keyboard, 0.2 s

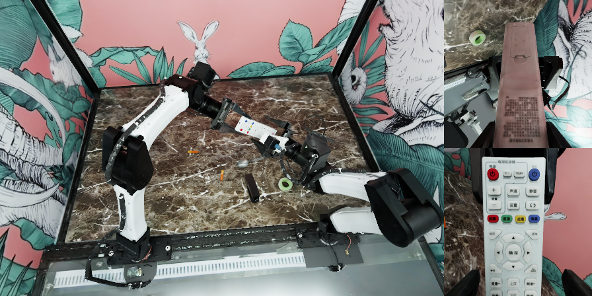R 118 661 472, -75 2 66, 49 -66 57, 81. L 54 607 456, 87 42 -26, 49 -67 56, 48. Camera 853, -1 85 52, 100 2 0

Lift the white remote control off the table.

R> z2 L> w1 x44
